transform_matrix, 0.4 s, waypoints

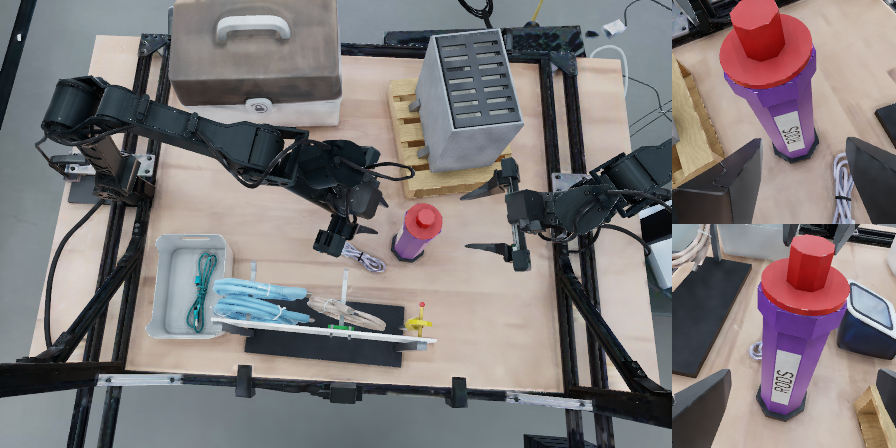R -80 -200 180, -4 87 -49, 99 11 10, 77. L -81 -42 186, -15 -72 -68, -94 32 -14, 45. Camera -307 12 942, 27 2 -96, 5 -100 0
right matrix: -0.144 0.989 -0.044 -0.080 0.475 0.108 0.873 -0.200 0.868 0.104 -0.485 0.180; gripper: 0.077
left matrix: -0.318 -0.936 -0.151 -0.081 -0.611 0.324 -0.722 -0.042 0.725 -0.138 -0.675 0.186; gripper: 0.045

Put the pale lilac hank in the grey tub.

right matrix: -0.213 0.961 -0.180 -0.054 0.729 0.278 0.625 -0.273 0.651 0.002 -0.759 0.252; gripper: 0.078
left matrix: -0.692 -0.702 -0.166 -0.092 -0.571 0.674 -0.469 -0.009 0.441 -0.229 -0.868 0.108; gripper: 0.046
